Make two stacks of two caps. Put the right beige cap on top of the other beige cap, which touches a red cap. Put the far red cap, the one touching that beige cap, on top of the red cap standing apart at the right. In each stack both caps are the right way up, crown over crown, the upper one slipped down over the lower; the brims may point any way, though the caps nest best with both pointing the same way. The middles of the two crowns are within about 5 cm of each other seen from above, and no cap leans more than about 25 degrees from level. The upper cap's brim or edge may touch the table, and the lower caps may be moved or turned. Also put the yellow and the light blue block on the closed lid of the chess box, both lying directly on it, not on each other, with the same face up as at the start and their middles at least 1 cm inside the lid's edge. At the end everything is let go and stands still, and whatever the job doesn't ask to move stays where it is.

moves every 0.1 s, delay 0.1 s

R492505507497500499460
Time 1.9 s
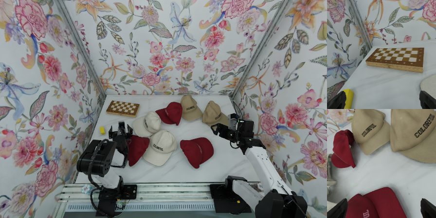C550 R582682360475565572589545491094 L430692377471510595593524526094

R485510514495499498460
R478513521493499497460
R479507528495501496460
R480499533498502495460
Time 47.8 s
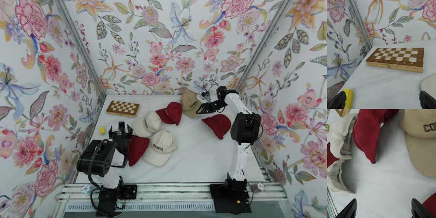C550 R560690399429570510565559548070 L430692377471510595593524526094

R461511511508486516500
R462513510508486516500
R473508506506490512500
R475506506506491511500
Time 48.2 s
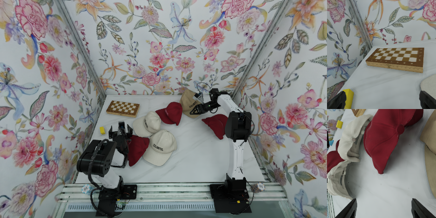C550 R550696401420560504551563559070 L430692377471510595593524526094

R477504505506492511500
R477505506506492511500
R481506504504493509500
R483506503503494508500
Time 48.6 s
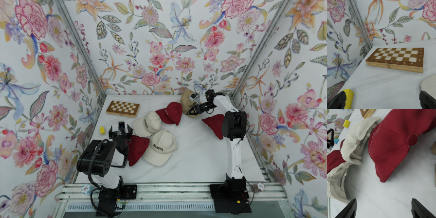C550 R545698403417555501543563565070 L430692377471510595593524526094

R486504503503495508500
R486503502502495507500
R486504501502495507500
R486504501501495507500
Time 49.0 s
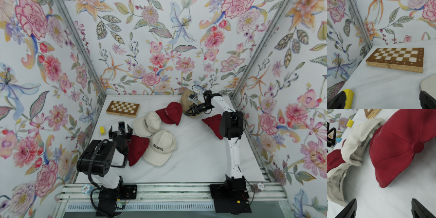C550 R542700404415552500538563568070 L430692377471510595593524526094

R487505499500495507500
R487505499500495506500
R490503497499496505500
R492501496499497504500
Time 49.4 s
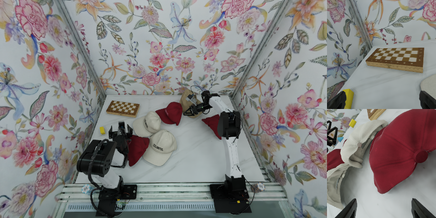C550 R540701405413550498534562571070 L430692377471510595593524526094

R494500496498498504500
R495500496498499504500
R495500497498499504500
R495500497498499504500
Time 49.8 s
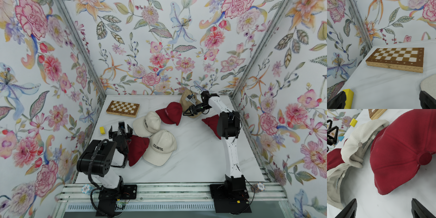C550 R539701405413549497533562571070 L430692377471510595593524526094

R496501497498499503500
R497502497
R498503498
R499502499
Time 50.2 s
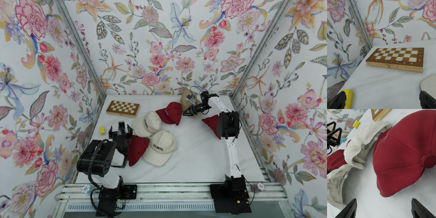C550 R538701405411546496530564571070 L430692377471510595593524526094

hold
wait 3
R494506498
R487512496
R481517494500499500500
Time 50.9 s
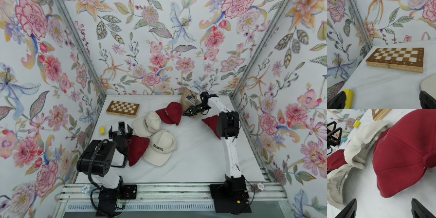C550 R537704404411546495530565570070 L430692377471510595593524526094

R477513496
R478504502504500500500
R481502504504501500500
R489495506504502500460
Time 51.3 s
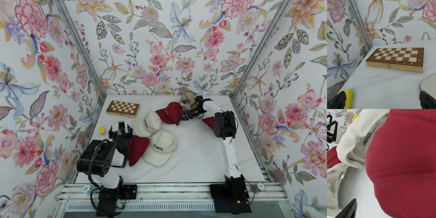C550 R529710401412546491528566569070 L430692377471510595593524526094

R495492505503503500460
R499489504503503500460
R500489504504503498469
R496483500504502496476
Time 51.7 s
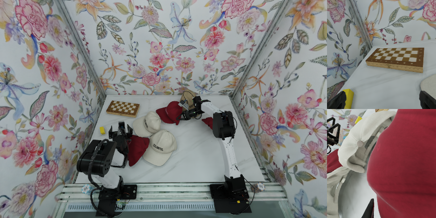C550 R526708401409540492523566572016 L430692377471510595593524526094

R495482493501503493485
R492481486497505491491
R488476482496505492494
R492467486497505493495
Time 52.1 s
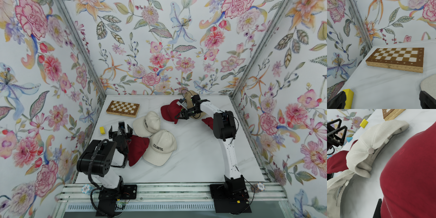C550 R522703397410542492524564573006 L430692377471510595593524526094

R497461492499505494500
R504456498501504496500
R507450499503504497496
R507455502504503498496
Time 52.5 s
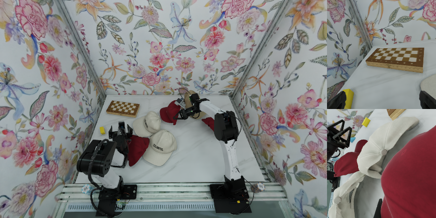C550 R520697393411545490527568568005 L430692377471510595593524526094

R506462504506503499497
R505470505507503499497
R505476504506503499497
R505477505506503499497
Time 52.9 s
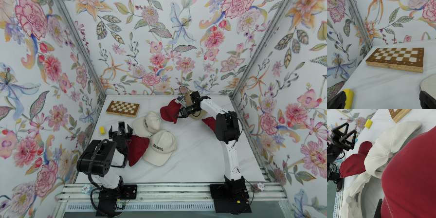C550 R520694393411545490527569567004 L430692377471510595593524526094

R505477505507502499497
R504479504506502499497
R503485503505501500497
R502494503
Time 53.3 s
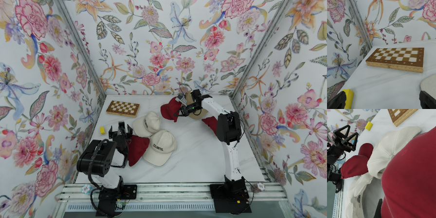C550 R520688393412546493529565571004 L430692377471510595593524526094

R502501503
R502504503
R501504503
R500504502
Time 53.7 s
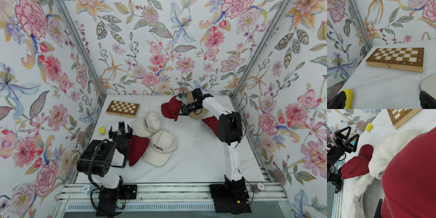C550 R521687394412547494529564571004 L430692377471510595593524526094

R499503501
R499503501
R499503501
R499503501
R499503501
R499503501
R499503501
R499503500
R499504500
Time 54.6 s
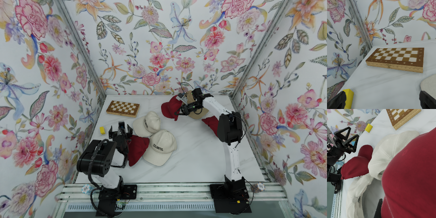C550 R521687394412546495529564571004 L430692377471510595593524526094

R499504499
R499503499
hold
hold
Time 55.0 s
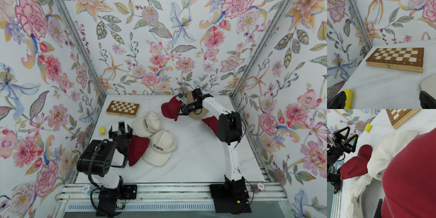C550 R521688394412546495529564571004 L430692377471510595593524526094

hold
R506489500500506500497
R512478502500512500497
R520463503501520500497
R525442509505526500497
R528431514509529501497
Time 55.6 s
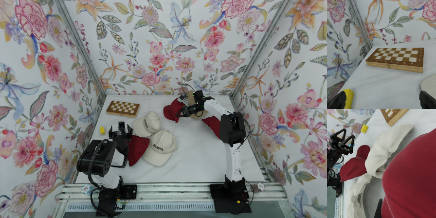C550 R525686393412548504539567563004 L430692377471510595593524526094

R528433517510531502497
R528448516507532501497
R529460516504533501497
R531467516504533501497
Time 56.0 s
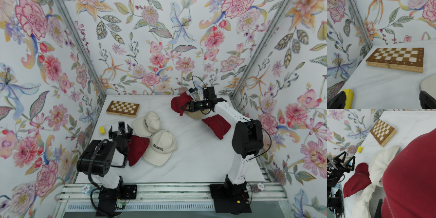C550 R532671394417547530555564554004 L430692377471510595593524526094

R533468517505534501497
R534470517506534501497
R534470517508534501497
R535475516508535501497
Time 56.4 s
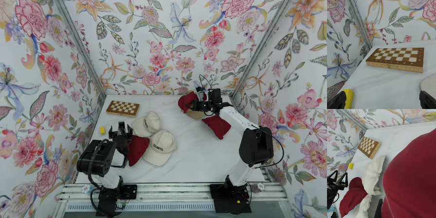C550 R539667397429548552569563536004 L430692377471510595593524526094

R537480515508535501497
R537484515509535501497
R537486515509535501497
R537489514510535501497
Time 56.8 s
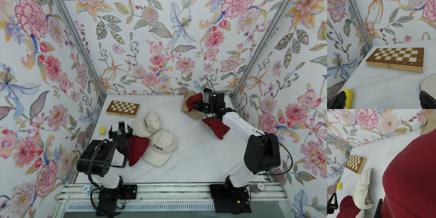C550 R549670399449549570578561514004 L430692377471510595593524526094

R535491512511535501497
R535492511512535501497
R537492511512536501497
R538490512513536501497
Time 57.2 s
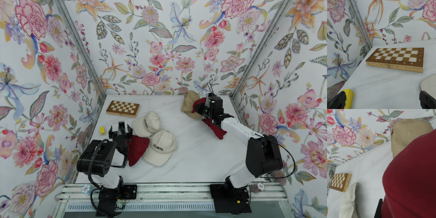C550 R556677400471550582580559492004 L430692377471510595593524526094

R539489511513536501497
R540490511513536501497
R540494509512537501497
R540500508510537501497
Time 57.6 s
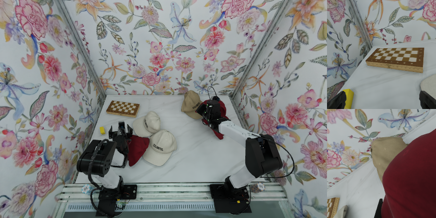C550 R564678403497544590576559473004 L430692377471510595593524526094

R540504506509537501497
R541503504508537501497
R542500503509537501497
R541495502509537500497
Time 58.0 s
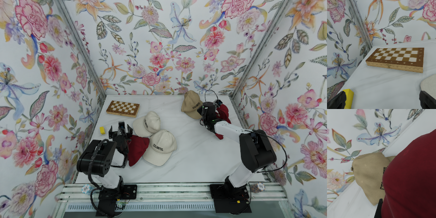C550 R573685405524544587566558452004 L430692377471510595593524526094

R539488504511537500497
R538484503511537500497
R539486500509537500497
R538494495507537499497
